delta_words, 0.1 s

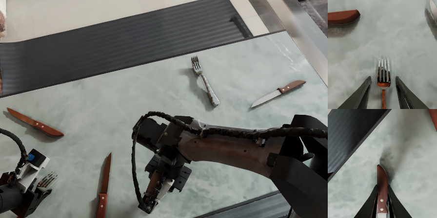R -3 683 113, -18 93 -31, -86 0 50, 21. L -327 679 112, 22 90 37, 86 0 -51, 52. Camera 701, 0 89 45, 100 0 0

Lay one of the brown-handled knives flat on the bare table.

R right 0 close 21 L right 0 close 4
